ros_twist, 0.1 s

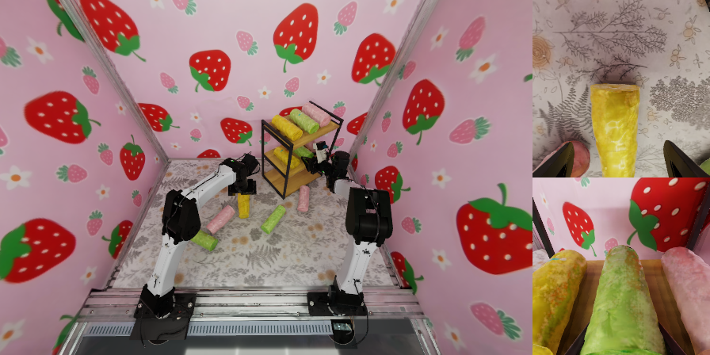R 573 -260 201, 81 57 -16, 57 -82 -2, 44. L 439 53 90, 24 2 -97, 6 -100 -1, 81. Camera -52 -56 799, 64 0 -77, -1 -100 0

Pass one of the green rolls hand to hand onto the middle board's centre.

right_twist: {linear: {x: 0.006, y: 0.004, z: -0.002}, angular: {x: -0.01, y: -0.02, z: -0.02}}
right_gripper: {position: 0.068}
left_twist: {linear: {x: 0.000, y: 0.000, z: 0.000}, angular: {x: 0.00, y: 0.00, z: 0.00}}
left_gripper: {position: 0.082}
